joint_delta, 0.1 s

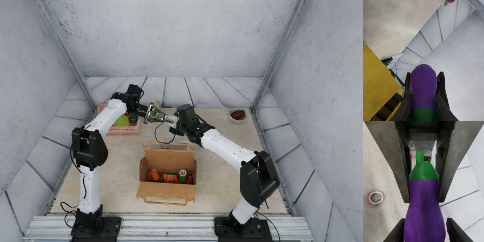R joints 36 94 76 -13 3 -49, 411 -20 250, 73 45 -52, 67 -32 67, 53. L joints -16 125 120 -61 68 -71, 415 25 264, -10 -93 -34, 68 -32 66, 30. Camera -145 -56 875, 66 0 -75, 0 -100 1

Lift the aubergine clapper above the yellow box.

R500500500501500500494 L500500500500500500495
